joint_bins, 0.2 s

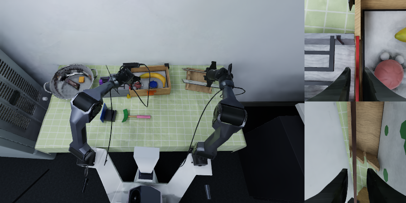R joints -16 97 -70 25 31 64, 445 -372 168, 64 5 -77, -76 14 -63, 21. L joints -31 114 -87 21 45 -49, 439 97 103, 46 5 -89, 8 -100 -1, 14. Camera -142 -29 938, 46 -2 -89, 0 -100 2

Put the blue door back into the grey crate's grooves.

128 128 128 128 128 128 52 129 116 134 126 133 134 66
